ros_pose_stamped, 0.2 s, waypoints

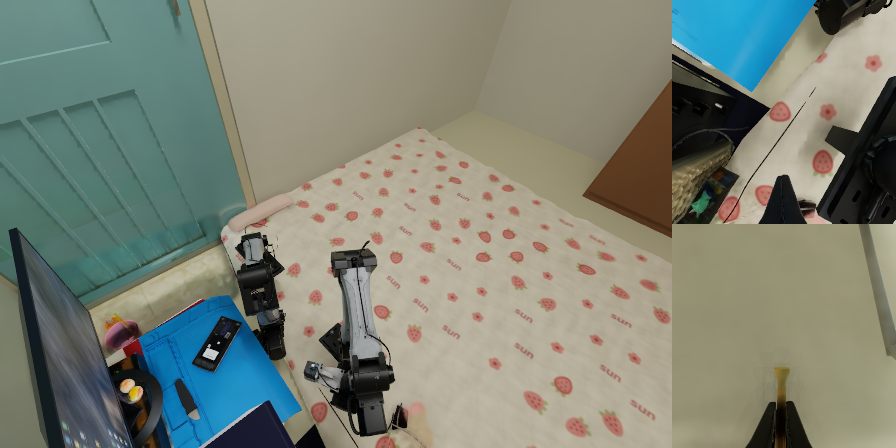R 228 -56 -203, 67 -23 -70, 2 -95 32, 9. L 122 306 96, 21 -36 -91, -87 -49 0, 0. Camera 283 483 997, -46 -49 -74, -73 68 0
right_pose: {position: {x: 0.2279, y: -0.0562, z: -0.2028}, orientation: {x: 0.921, y: 0.067, z: 0.354, w: 0.149}}
right_gripper: {position: 0.0090}
left_pose: {position: {x: 0.1216, y: 0.3064, z: 0.0956}, orientation: {x: 0.844, y: -0.491, z: 0.185, w: 0.108}}
left_gripper: {position: 0.0000}

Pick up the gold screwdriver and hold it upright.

right_pose: {position: {x: 0.2469, y: -0.0415, z: -0.1877}, orientation: {x: 0.884, y: 0.120, z: 0.416, w: 0.175}}
right_gripper: {position: 0.0000}
left_pose: {position: {x: 0.1218, y: 0.3067, z: 0.0955}, orientation: {x: 0.844, y: -0.491, z: 0.185, w: 0.108}}
